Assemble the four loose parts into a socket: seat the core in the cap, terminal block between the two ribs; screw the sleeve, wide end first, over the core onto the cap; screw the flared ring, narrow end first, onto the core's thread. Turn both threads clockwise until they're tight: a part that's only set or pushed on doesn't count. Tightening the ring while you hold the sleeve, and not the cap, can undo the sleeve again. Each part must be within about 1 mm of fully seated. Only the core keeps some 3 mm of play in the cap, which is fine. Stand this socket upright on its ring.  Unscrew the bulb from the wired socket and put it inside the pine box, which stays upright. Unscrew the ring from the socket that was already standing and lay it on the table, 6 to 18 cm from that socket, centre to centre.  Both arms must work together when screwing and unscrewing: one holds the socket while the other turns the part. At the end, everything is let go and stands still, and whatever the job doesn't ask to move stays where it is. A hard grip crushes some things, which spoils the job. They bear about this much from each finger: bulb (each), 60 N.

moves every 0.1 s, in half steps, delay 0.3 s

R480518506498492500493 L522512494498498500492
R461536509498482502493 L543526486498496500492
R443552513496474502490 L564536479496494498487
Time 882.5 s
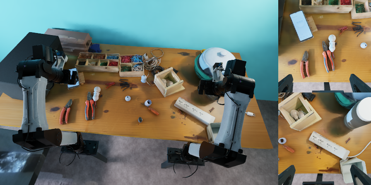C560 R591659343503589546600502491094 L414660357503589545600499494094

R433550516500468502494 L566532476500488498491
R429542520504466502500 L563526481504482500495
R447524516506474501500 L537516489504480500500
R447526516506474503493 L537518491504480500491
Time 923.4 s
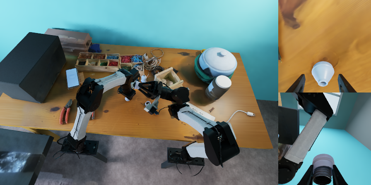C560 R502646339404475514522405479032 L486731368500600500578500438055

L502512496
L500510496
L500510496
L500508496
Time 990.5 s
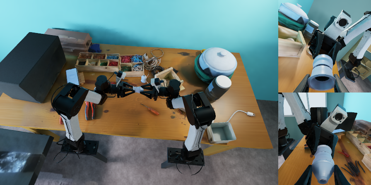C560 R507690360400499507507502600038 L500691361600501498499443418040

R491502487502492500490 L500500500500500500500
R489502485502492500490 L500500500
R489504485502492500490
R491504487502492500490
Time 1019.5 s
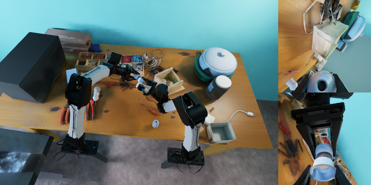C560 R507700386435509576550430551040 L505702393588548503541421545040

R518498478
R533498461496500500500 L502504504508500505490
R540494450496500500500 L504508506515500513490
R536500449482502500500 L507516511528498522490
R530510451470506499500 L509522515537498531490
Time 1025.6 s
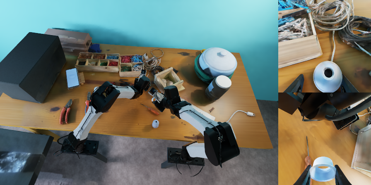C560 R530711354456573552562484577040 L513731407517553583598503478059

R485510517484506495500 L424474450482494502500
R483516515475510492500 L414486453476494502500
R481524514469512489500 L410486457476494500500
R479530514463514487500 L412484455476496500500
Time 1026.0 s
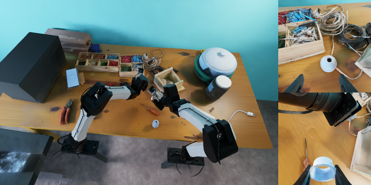C560 R528710358456574551563485576040 L507721399517555582598501479059

R490528501469512489500 L441486463482498498500
R494532497469514487500 L443488461482500498500
R492532497466514483500 L436492457480500498500
R483532507462516481500 L417494449474500500500
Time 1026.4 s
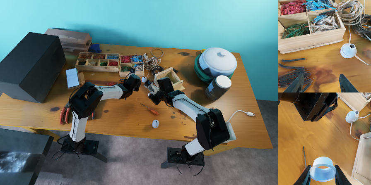C560 R523711364460581544566492575040 L493719395512563576599501484059

R490528501471514484500 L439488461482500500500
R496530494468514483500 L440486459482500498500
R497532492466516479500 L438494453480500500500
R486532503464516477500 L421498444474500500500
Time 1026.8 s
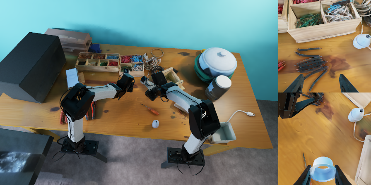C560 R519712369466587536570498571040 L481719391509570571599500486059

R495530492470512480500 L436494457480500500500
R499532486468514479500 L438494455480500500500
R501532486466516475500 L438498449478502502500
R490530501466516473500 L423502442474502504500
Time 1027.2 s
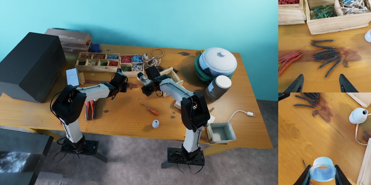C560 R514714374472592528574502567040 L471718388507576565599499490059

R497530488470512476500 L438498451478502502500
R504532480468514473500 L440498451478504502500
R506532479465514471500 L437500445476504502500
R497530492465516469500 L423502438474504502500
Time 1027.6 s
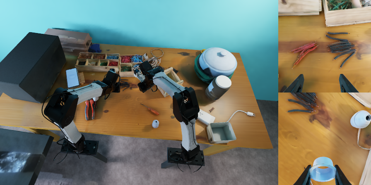C560 R510716380479596521578503562040 L460717384505581558600499493059

R504530480468512473500 L441500447478504502500
R517538464470510472500 L443500445478506502500
R524540454470508474500 L441502443476506502500
R521540464476506476500 L433502441474504502500
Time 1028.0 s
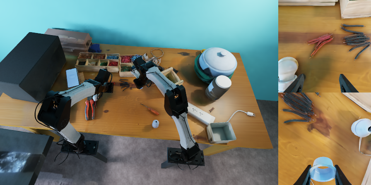C560 R505718385486598514582503557040 L448716380502586551600500496059

R517536468480504480500 L441500447478504502500
R519540466482502481500 L457500447480506500500
R517540466485502483500 L468500451482506500500
R516540471487502487500 L472498456486506497500
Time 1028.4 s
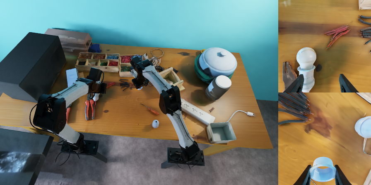C560 R505722384492599507584503554040 L438716375500590543600501498059

R516546471487500487500 L477496460488506499500
R516546471487500487500 L485496465490506497500
R514542475489500489500 L496496470492506497500
R512540477491500489500 L502496474494506497500
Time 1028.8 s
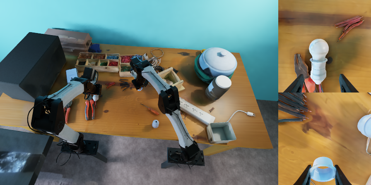C560 R506724383494600505585502553040 L432717372499593537600502498059

R514542477491500489500 L504494478496504496500
R514540477491498489500 L504494480
R512536477491498489500 L504494482
R512528477491498489500 L504492482
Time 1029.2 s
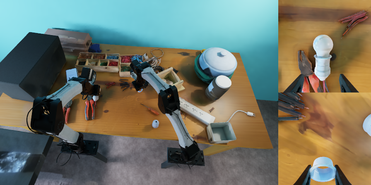C560 R506728383495600504585502552040 L431717371499594534600502497059

R512526477491498489500 L505494484
R514526475491498489500 L503500486
R514526475489498489500 L501506490
R516528473489498489500 L499506494
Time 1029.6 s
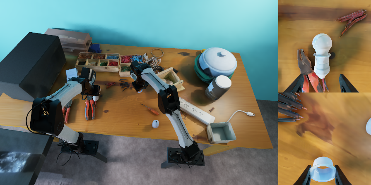C560 R506729383494600505585502552040 L431715370501594535600501496059

R516524473489498489500
R516524473489498489500
R510514481493500491500
R507508487496500494500
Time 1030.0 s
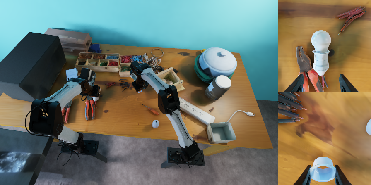C560 R506730382495600504585502553040 L431716368501594533600500496059

R505506492
R506504496
hold
hold
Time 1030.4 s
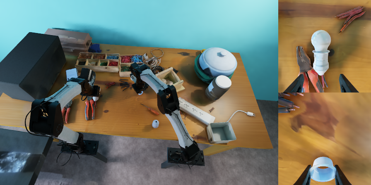C560 R507732380499600501585500553040 L431716368501594533600500496059

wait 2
L500516502
L500530502
L500548500
L500554504
L501550508
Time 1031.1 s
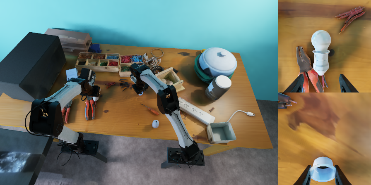C560 R508732380499600501585500553040 L431717368501594533600500496059

L501534514
L501526514506500499500
L501524514
L499526510
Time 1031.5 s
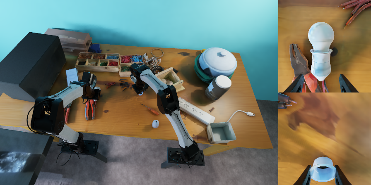C560 R508732380499600501585500553040 L431725366501595531600500496059

L499526508
L501524506
L501522506
L502518506
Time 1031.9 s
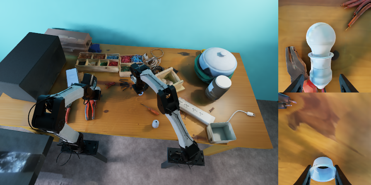C560 R508732380499600501585500553040 L431728367501594533600500496059

L501516506
L500514504
L500514502
L500512502
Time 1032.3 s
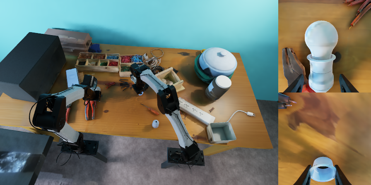C560 R508732380499600501585500553040 L431730368501594533600500496059

L500510502
L500510500
L500510500
L500510498
